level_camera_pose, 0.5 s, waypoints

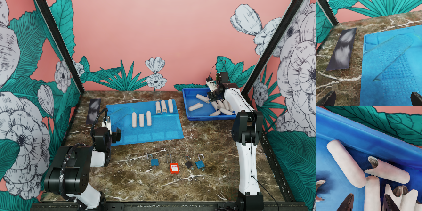R 353 815 748, 0 83 55, 93 -21 31, 38. L -268 811 502, -17 43 89, 98 19 10, 96. Camera 891, 1 77 64, 100 -1 0
R588704437500583555593479531038 L433703376483543589598519510096

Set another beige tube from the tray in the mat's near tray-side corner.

R593720434500589545593484533039
